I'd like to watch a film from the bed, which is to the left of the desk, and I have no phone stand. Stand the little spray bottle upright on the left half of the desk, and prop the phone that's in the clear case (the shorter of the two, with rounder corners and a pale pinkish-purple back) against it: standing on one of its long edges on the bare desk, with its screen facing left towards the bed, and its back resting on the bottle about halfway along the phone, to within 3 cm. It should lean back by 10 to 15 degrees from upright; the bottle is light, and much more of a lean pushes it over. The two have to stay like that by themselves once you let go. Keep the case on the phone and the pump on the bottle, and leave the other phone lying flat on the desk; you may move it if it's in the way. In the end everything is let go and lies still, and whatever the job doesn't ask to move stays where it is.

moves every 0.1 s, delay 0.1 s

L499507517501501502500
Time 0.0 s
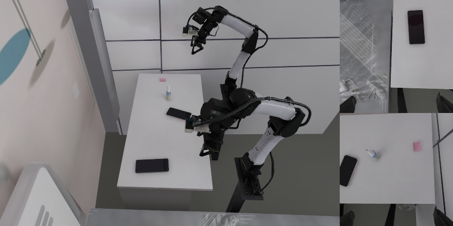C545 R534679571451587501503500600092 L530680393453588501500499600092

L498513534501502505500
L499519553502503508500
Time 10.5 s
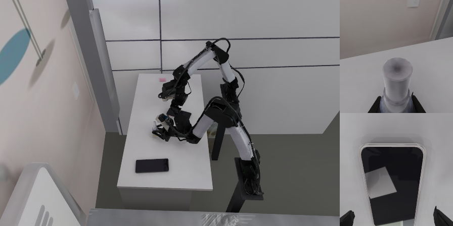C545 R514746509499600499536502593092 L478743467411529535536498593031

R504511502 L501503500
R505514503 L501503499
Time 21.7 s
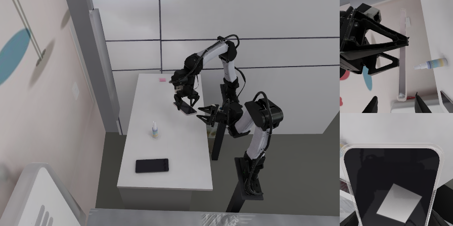C545 R522719486490596474586521546079 L534715475406501534493597477041

L482507516497504500500
L491506511497503500500
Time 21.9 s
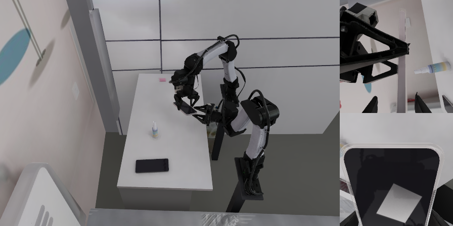C545 R522719486490596474586521546079 L531715477406500534492597478041

L497509508496502500500
L500510505495502500500
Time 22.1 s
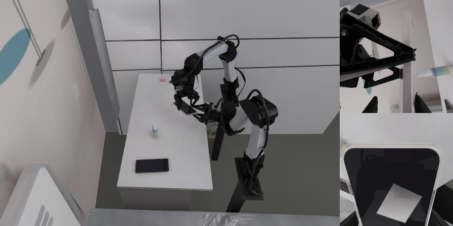C545 R522719486491596474586521546079 L529715479407500536492597479041

L500510503495501500500
L500508503496501500500
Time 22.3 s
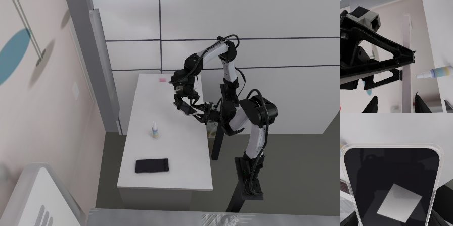C545 R522719486491596474586521546079 L529715479407500536492597478041

L500509502496500500500
L500506502
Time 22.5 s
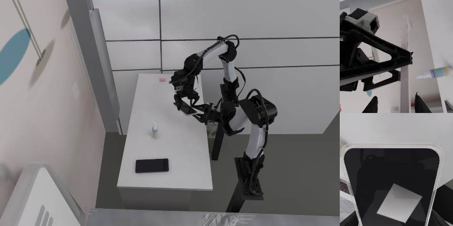C545 R522719486491596474586521546079 L529716479407501537492597477041

L500503501
hold
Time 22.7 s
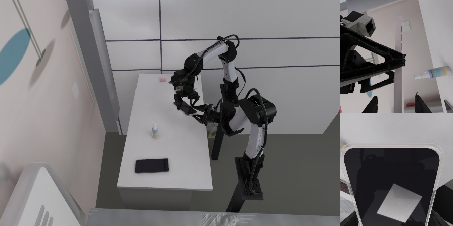C545 R522719486491596474586521546079 L529717479407502537492596475041

hold
hold
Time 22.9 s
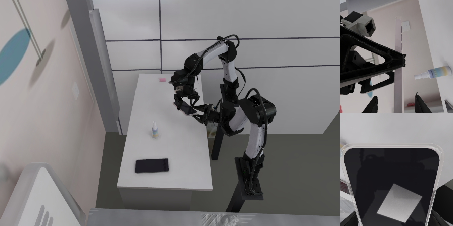C545 R522719486491596474586521546079 L529717479407502537492596474041

hold
L500500500500500500460
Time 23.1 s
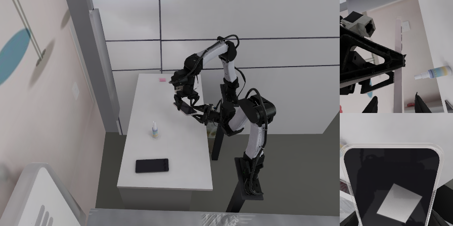C545 R522719486491596474586521546079 L529717479407502537491596474041

L500500500500500500460
L500500500500500500486
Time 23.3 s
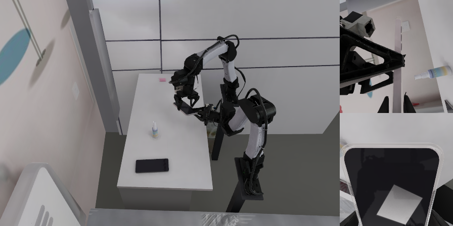C545 R522719486491596474586521546079 L529717479407502536492596474013

L500498501501501500491
R500501501500500500514 L500498501501501500491
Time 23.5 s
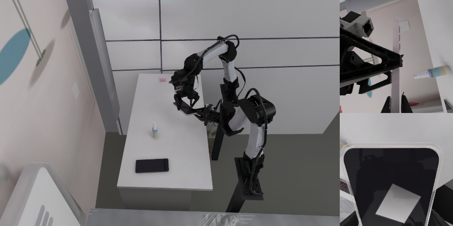C545 R522719486491596474586521546079 L529718479407502536492596474010

R500501501500500500514 L500498501501501500491
R502485510500500500512
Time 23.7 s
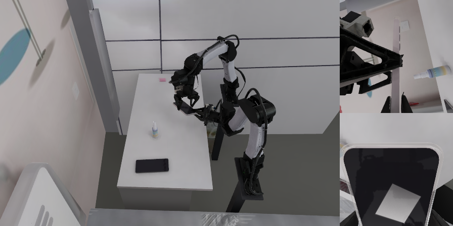C545 R522719486491596474586521546091 L529718480407502537492596474010

R504470518
R503460534
